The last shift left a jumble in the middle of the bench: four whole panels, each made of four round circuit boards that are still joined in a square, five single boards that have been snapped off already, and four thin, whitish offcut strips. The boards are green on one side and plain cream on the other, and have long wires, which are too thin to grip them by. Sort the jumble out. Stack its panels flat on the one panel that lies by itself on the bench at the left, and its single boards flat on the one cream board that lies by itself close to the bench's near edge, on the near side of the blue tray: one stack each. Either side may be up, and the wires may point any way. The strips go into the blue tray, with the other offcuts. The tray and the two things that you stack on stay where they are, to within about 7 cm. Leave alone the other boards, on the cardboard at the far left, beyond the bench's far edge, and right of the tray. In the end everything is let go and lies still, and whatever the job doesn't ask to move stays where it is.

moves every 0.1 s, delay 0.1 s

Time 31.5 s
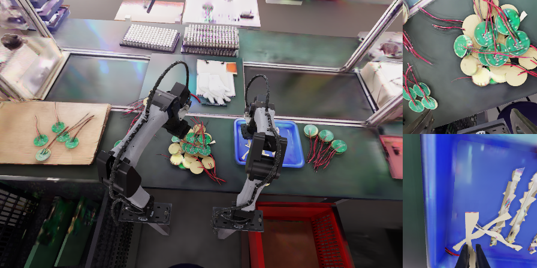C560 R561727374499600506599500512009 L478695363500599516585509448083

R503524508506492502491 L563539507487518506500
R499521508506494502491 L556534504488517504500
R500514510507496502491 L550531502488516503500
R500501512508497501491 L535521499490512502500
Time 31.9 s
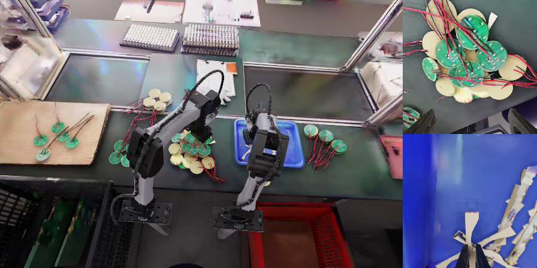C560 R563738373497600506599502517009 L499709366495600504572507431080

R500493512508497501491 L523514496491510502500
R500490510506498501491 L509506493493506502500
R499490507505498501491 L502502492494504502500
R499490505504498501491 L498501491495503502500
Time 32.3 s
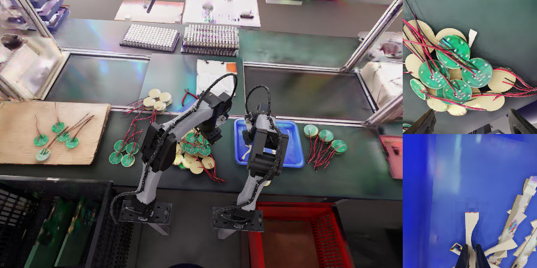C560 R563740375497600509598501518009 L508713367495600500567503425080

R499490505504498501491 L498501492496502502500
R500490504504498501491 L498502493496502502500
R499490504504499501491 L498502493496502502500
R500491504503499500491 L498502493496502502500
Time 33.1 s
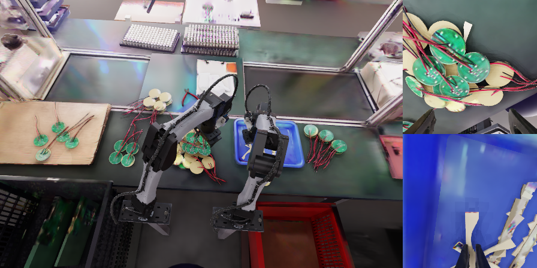C560 R563738376496599512598501520009 L507714364493600496565501424080

hold
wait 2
R501498500500501500521 L501509501500499502500
R501497500500501500521 L502517501499498503500
R501491500500500500517 L503535501498496506500
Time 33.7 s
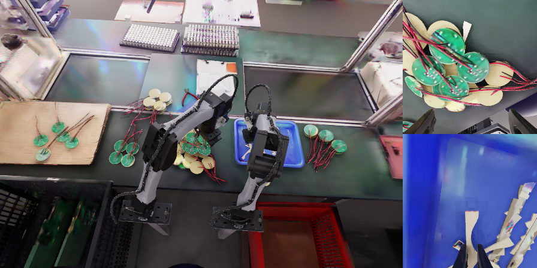C560 R563737376496599513598501520021 L507714364492600495565501424080

R501484499 L504550502498494509500
R501467499497501499500 L500553501498494508500
R501454498493501499500 L498549501500494507500
R501449496490501498500 L495533503503495504500
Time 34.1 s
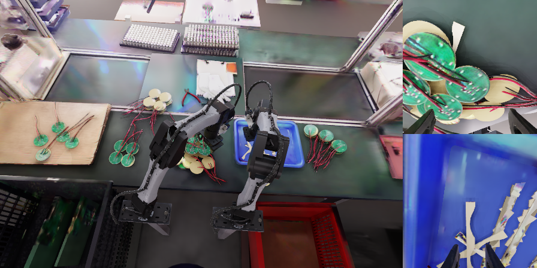C560 R563731377496599513598501520030 L509728363485598489566501425080

R499453490485500497500 L496523505505496502500
R498473481482501497500 L497517505504497501500
R498491479481501498500 L496515504504498501500
R496508478482501499500 L496510503503498501500
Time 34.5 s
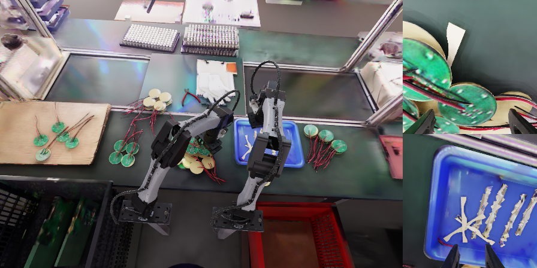C560 R565711381499599512598499520030 L508735363485598489567503426080

R497514483486501499500 L495508502502498502500
R498513489490501499500 L495504503502498502500
R498512494493501499500 L495503502502498502500
R498512496494501499500 L495503502502498502500
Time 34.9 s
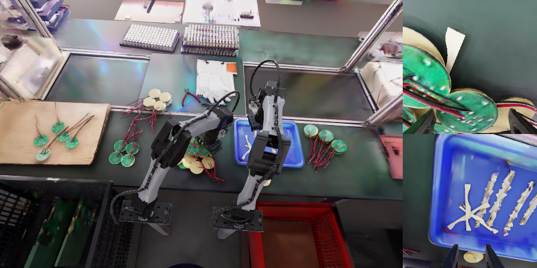C560 R564711377498600503598501520030 L509737363485598490567503426080

R498512497495501499500 L495503502502498502500
R499510498495501499500 L495503501501498502500
R500506498497501499500 L496502501
R500503498 L498501500
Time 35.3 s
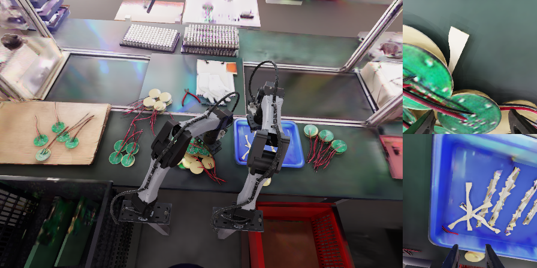C560 R564714376498600499598502520030 L508737363484598491568504427080

L499500500
hold
hold
hold
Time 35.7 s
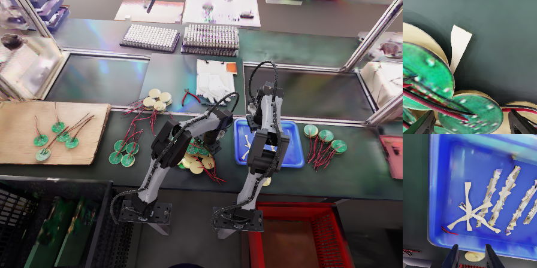C560 R564714376499600498598501519030 L508738363483598491569505427080

hold
L500499500500500500465
L500498500500500500465
L501492500500500500482
L502485501500500500485
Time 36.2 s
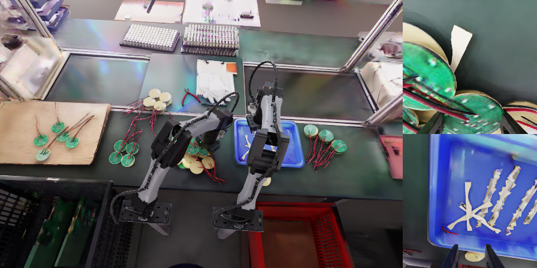C560 R564714376499600498598501519030 L508738363483598491569505427060

L495473500501501499485
L487463499502502497485
L462462493503503496490
L440461490504504494490
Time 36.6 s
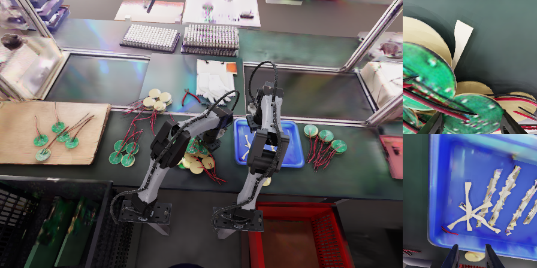C560 R564714376499600498598501519030 L506734363483598491568505427060

L424469488504505494490
L425479493506507493490
R490499500501499500500 L428489495507510493490
R481499501501498500500 L430493495507512492490
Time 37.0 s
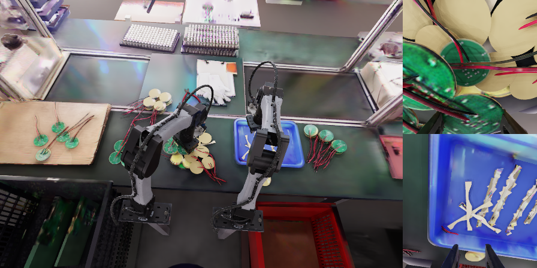C560 R564714376499600498598501519030 L481725358488599492570503428060

R457498501502496500509 L430494497508512492490
R439495502504495500509 L430494497509513492490
R424494502505495500512 L431495497509514493490
R419494504506496501508 L431495496509515493490
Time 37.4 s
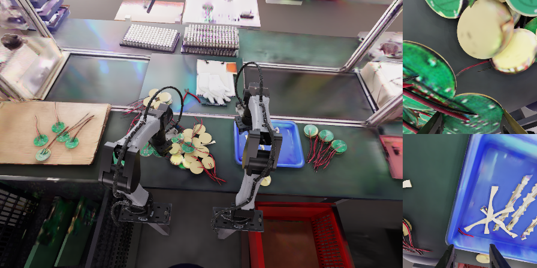C560 R548715375499600496596502527040 L454724355493600496569502427060

R419496505506498501512 L432496496508516493490
R420497505506499501508 L432496495508516493490
R420496508506500501511 L442501497508517493490
R419498512506500501508 L450506498509517494490
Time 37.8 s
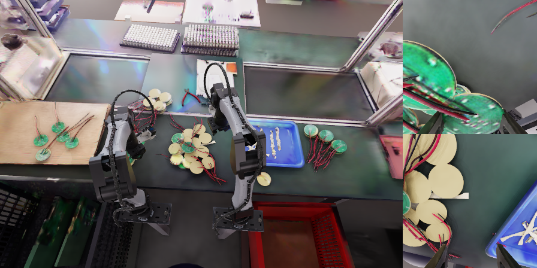C560 R520714375499600500593501537055 L428724352498600500567501426060

R418503511505500501512 L472519503508516495490
R420506508503499500508 L487531506506514496490
R427505506503500499510 L499531508505511497490
R434504507503500499506 L501525512506508498490
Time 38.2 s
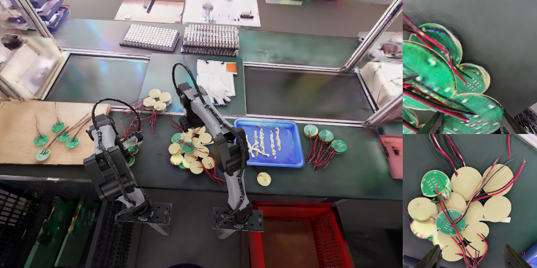C560 R491713378497600506590500544069 L417731349502600501561500421060

R456504505501502498505 L500516514507505499490
R472505505500502498500 L500513513507504499490
R491506504499503497500 L502508511506503499490
R500506504500503497500 L502504510505503498490
